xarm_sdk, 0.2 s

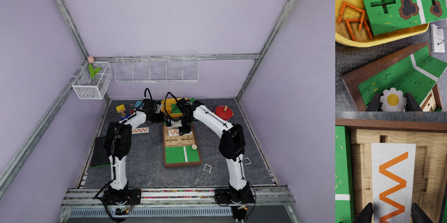R 347 -26 115, -3 26 -96, 100 8 0, 45. L 457 67 95, 31 -67 -67, -26 -74 62, 31. Camera -118 54 877, 64 0 -77, -1 -100 -1
right.set_servo_cartesian([347.2, -25.9, 114.5, -179.7, -15.4, 94.7])
right.set_gripper_position(405)
left.set_servo_cartesian([456.9, 66.8, 95.2, 137.2, -23.5, 1.1])
left.set_gripper_position(278)

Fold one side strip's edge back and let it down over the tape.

right.set_servo_cartesian([351.8, -24.5, 113.4, -180.6, -15.3, 93.9])
right.set_gripper_position(309)
left.set_servo_cartesian([455.2, 68.0, 84.5, 135.6, -11.5, 5.0])
left.set_gripper_position(256)
